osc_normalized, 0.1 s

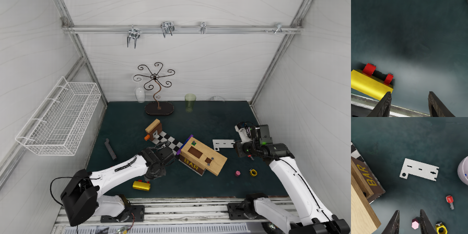R 258 -266 191, 55 15 -82, 25 -97 -1, 27. L 165 159 81, 20 7 -98, 32 -95 0, 50. Camera -135 66 887, 64 -2 -76, -2 -100 1

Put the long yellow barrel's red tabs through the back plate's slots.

[0.000, 0.000, 0.000, 0.000, 0.000, 0.000, 0.40, -0.008, 0.040, -0.012, 0.011, 0.078, 0.181, -0.05]
